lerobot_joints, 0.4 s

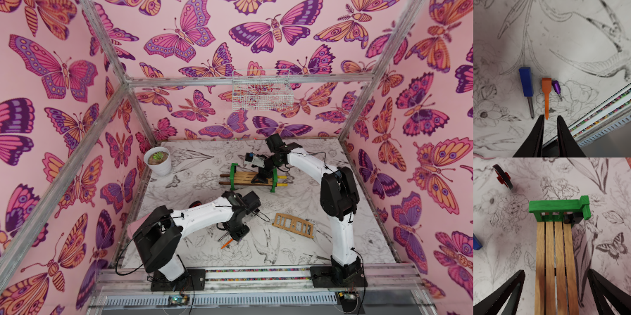R joints 25 124 103 -46 -33 -52, 416 -8 111, 7 64 -77, 99 -10 1, 87. L joints -54 92 61 -59 2 -2, 152 82 65, -3 -2 -100, -79 -61 4, 20. Camera -125 71 887, 64 0 -77, -2 -100 -2
{"right_j1.pos": 25.3, "right_j2.pos": 123.7, "right_j3.pos": 103.0, "right_j4.pos": -45.9, "right_j5.pos": -32.8, "right_j6.pos": -52.4, "right_grip.pos": 94, "left_j1.pos": -54.1, "left_j2.pos": 92.2, "left_j3.pos": 61.4, "left_j4.pos": -59.4, "left_j5.pos": 2.1, "left_j6.pos": -1.9, "left_grip.pos": 22}

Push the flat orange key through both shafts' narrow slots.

{"right_j1.pos": 25.3, "right_j2.pos": 123.7, "right_j3.pos": 103.0, "right_j4.pos": -45.9, "right_j5.pos": -32.8, "right_j6.pos": -52.4, "right_grip.pos": 95, "left_j1.pos": -53.9, "left_j2.pos": 92.0, "left_j3.pos": 60.6, "left_j4.pos": -58.9, "left_j5.pos": 0.0, "left_j6.pos": -1.1, "left_grip.pos": 22}
